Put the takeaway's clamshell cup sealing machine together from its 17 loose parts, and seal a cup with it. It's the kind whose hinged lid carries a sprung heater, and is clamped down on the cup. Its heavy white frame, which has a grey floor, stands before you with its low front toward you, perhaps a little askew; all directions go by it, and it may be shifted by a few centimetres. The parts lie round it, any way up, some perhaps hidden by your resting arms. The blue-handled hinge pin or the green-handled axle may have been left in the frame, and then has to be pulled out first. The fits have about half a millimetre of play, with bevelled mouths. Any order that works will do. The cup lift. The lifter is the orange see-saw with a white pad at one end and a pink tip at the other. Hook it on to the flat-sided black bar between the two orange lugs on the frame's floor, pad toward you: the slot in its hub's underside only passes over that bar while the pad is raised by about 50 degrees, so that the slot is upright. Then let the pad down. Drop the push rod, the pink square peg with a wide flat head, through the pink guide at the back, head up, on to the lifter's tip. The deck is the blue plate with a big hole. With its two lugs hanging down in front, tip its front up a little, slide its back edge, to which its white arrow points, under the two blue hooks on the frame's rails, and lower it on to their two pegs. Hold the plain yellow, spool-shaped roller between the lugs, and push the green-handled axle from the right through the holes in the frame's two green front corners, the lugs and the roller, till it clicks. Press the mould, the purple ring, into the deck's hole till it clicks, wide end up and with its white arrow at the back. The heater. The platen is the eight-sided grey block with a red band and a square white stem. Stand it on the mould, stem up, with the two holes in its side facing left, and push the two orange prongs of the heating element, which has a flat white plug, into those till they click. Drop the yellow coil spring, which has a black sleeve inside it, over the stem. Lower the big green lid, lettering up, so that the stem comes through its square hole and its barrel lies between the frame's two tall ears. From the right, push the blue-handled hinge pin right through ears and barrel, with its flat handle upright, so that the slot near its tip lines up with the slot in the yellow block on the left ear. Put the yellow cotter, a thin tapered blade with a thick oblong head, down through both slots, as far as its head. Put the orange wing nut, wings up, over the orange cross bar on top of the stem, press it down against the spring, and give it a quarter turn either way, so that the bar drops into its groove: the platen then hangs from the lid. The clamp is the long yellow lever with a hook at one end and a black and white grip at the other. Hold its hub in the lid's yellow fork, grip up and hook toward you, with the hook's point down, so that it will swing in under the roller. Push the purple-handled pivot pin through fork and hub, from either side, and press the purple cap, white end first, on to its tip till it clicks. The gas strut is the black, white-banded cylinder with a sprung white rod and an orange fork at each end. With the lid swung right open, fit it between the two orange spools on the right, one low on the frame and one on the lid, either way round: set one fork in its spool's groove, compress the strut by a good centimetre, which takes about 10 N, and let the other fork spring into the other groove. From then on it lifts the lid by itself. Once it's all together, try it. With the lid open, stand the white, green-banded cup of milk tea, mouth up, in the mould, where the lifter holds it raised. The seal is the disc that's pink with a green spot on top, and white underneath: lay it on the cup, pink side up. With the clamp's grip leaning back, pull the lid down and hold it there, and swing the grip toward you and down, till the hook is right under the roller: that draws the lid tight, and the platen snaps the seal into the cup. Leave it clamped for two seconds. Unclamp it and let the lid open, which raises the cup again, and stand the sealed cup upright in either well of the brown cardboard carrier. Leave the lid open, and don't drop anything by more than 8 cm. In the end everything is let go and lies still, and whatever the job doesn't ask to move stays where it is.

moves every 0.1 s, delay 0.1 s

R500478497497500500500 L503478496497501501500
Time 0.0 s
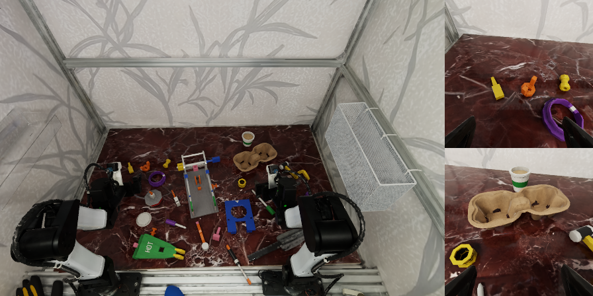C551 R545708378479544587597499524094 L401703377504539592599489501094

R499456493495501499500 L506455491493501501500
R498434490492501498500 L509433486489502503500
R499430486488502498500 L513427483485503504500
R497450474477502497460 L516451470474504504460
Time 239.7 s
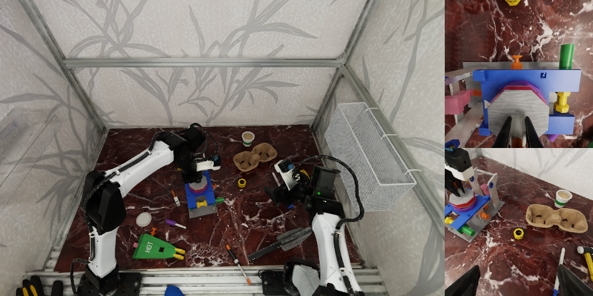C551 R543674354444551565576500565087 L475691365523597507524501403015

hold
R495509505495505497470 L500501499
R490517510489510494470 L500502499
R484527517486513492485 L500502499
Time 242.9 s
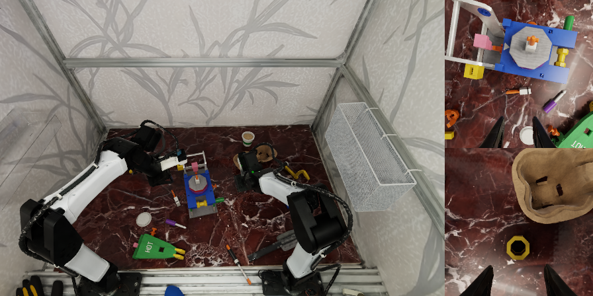C551 R522710375487587548596499528057 L451678359534592519542504409031

L464490497511492484500
L461487497512491484500
L464485497514492483500
L471487498513494484500
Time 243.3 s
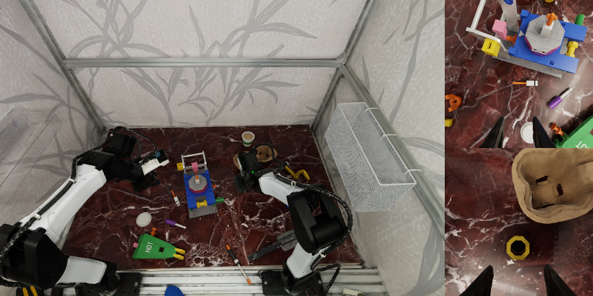C551 R522710375487587548596499528057 L439678357541586530552505415031

L475488497513494484500
L480488498513495485500
L482489498512495486500
L489488500511497488500
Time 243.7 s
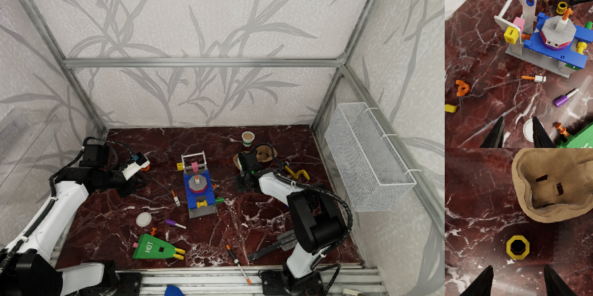C551 R522711375487587548596499528057 L428677355547578542562504422031

L492488500511497489500
L494489500511497489500
L493490499511497489500
L494489500510497490500
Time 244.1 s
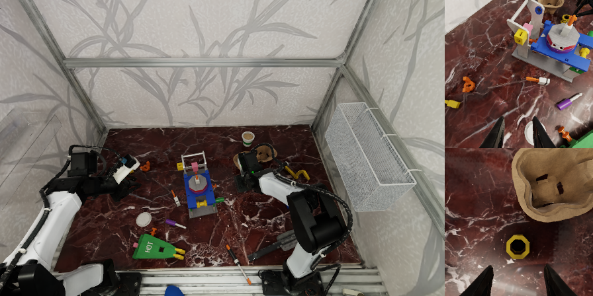C551 R522711375487587548596499528057 L422677353551570551568504427031

L495489501509497490500
L498489501508498492500
L498490500510494489500
L497489499512491485500
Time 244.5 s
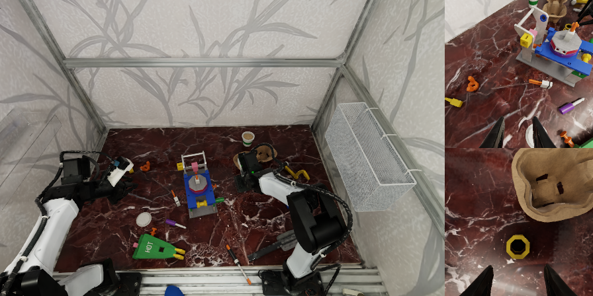C551 R522711375487587548596499528057 L420677353552564556571503430031

L497490499511492486500
L498486503509495490500
L501485506508499493500
L501488505506500495500
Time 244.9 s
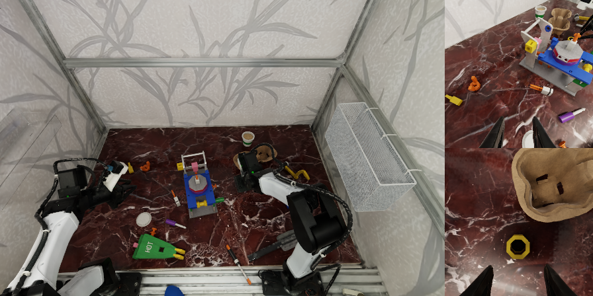C551 R522711375487587548596499528057 L419677352553556564577500436031

L501491503505500496500
L501493501504500497500
L501494501503500498500
L500495500
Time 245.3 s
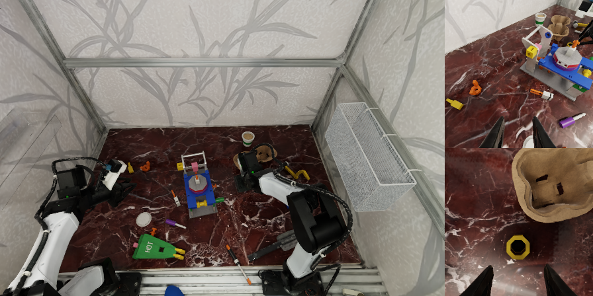C551 R522711375487587548596499528057 L419675353554552566577500437031

L500497500
hold
hold
hold
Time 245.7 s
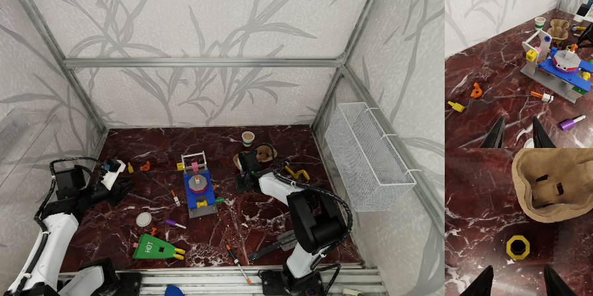C551 R522711375487587548596499528057 L419674353555550567577500437031

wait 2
R499507504
R498514507499501501500
R497518509
R498512508
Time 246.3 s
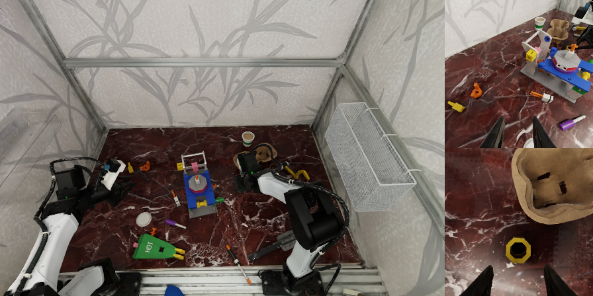C551 R522714376488587547596498528057 L419674353555550567577500437031

R497505510
R497502510503502502500
R497503510502502502500
R498503509
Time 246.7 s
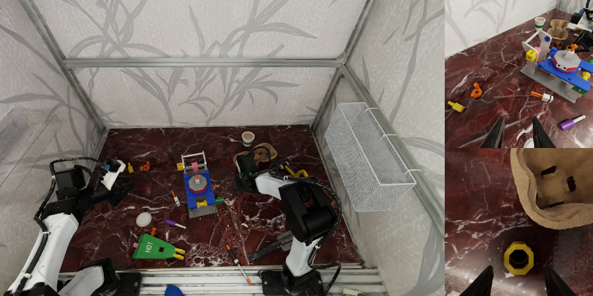C551 R521718377488588547596498528057 L419674353555550567577500437031

R498503509
R498502510
R498502510
R498499509
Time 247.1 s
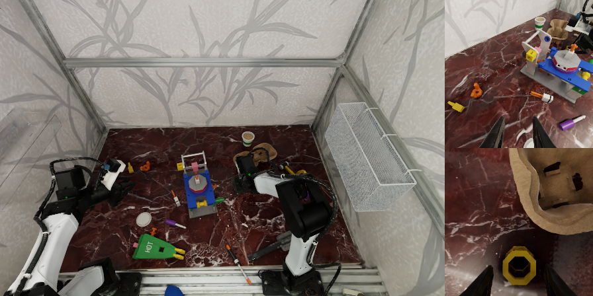C551 R521721378488588546596498528057 L419674353555550567577500437031

R499496509
R499494508502501501500
R499494508
R499494507
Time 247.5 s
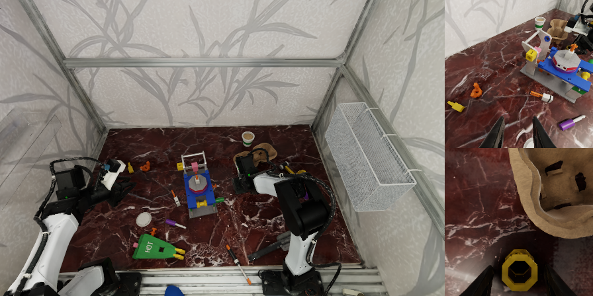C551 R521722378488588546596498528057 L419674353555550567577500437031

R499494507
R499494507
R500496504
R501498502
hold
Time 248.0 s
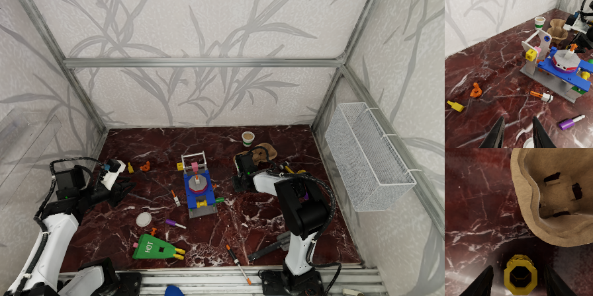C551 R520720380487587548596499527057 L419674353555550567577500437031

hold
hold
hold
R501501498
R501501498
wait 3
R500501499500500500460
R500500500500500500460
R500500500500500500462
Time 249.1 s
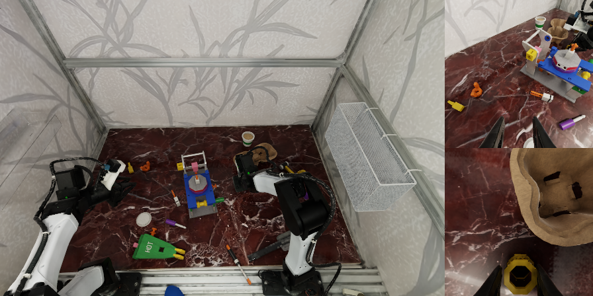C551 R520720380488587548596499527035 L419674353555550567578500437031

R500500500500500500469
R500500500500500500469
R500500500500500500469
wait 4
R500491500
R500481500
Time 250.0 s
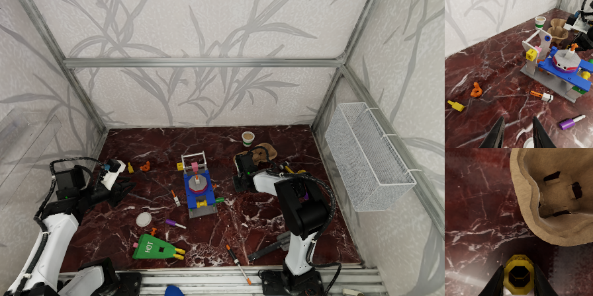C551 R520720380488587547596499527032 L419674353555550567578500437031

R498468499501499500490
R495457499502498501490
R481444496503496501490
R467438491502494501490
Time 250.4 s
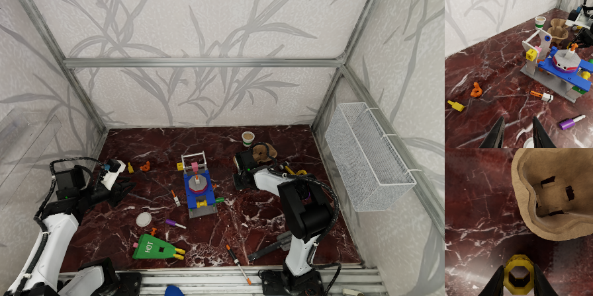C551 R520714380488588546596499527032 L419674353555550567578500437031

R455439484501493501490
R453444478499493500490
R456448476498495499490
R458450476498497498490
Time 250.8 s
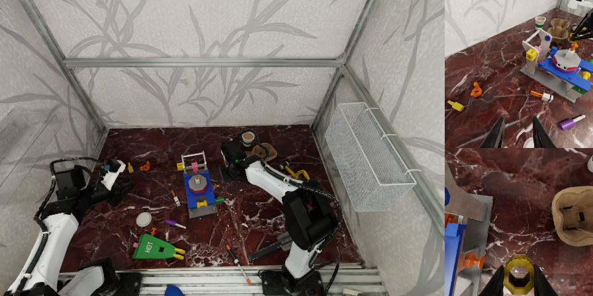C551 R506698378482586547593500536032 L419674353555550567578500437031

R458451477498497498490
R458456477498498498490
R458465477497497496490
R458471476496497495490
